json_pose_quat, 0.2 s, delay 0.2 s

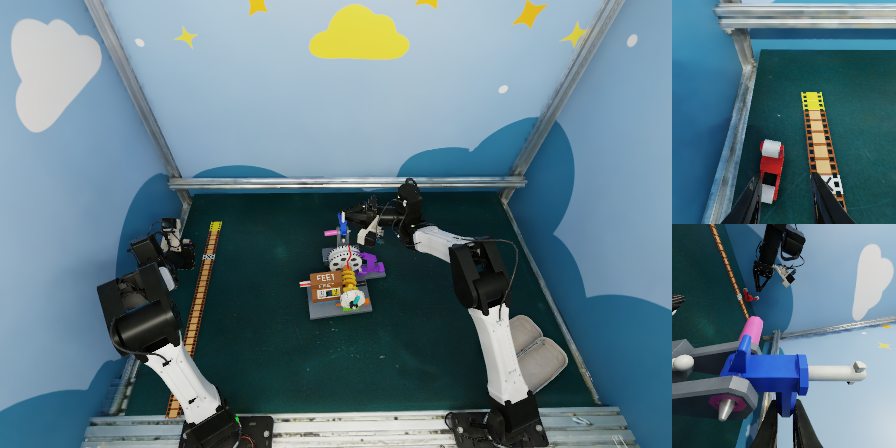R 510 31 174, 8 100 -4, 20 2 98, 12. L 477 502 73, 84 3 -54, 3 -100 0, 36. Camera -112 78 906, 63 -3 -78, -2 -100 2
{"right": {"position": [0.510, 0.031, 0.174], "rotation": [0.042, -0.099, -0.713, -0.693], "gripper": 0.012}, "left": {"position": [0.477, 0.502, 0.073], "rotation": [0.009, -0.877, -0.013, -0.481], "gripper": 0.036}}

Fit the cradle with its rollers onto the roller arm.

{"right": {"position": [0.510, 0.031, 0.176], "rotation": [0.020, -0.101, -0.716, -0.691], "gripper": 0.000}, "left": {"position": [0.474, 0.510, 0.068], "rotation": [0.028, -0.875, -0.037, -0.481], "gripper": 0.037}}
